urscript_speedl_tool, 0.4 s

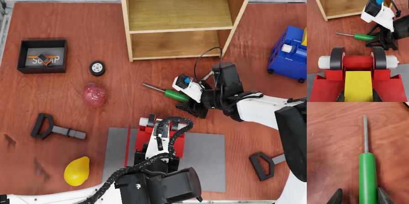R 93 837 345, -71 66 26, 36 2 93, 45. L 19 708 175, 13 61 78, 99 0 -16, 30. Camera 855, 0 93 37, 100 0 0

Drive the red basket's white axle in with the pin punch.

speedl(in_tool([0.002, -0.001, 0.029, 0.00, 0.00, 0.00]), a=5) # right
rq_move(130) # right
speedl(in_tool([0.000, 0.000, 0.000, 0.00, 0.00, 0.00]), a=5) # left
rq_move(255) # left
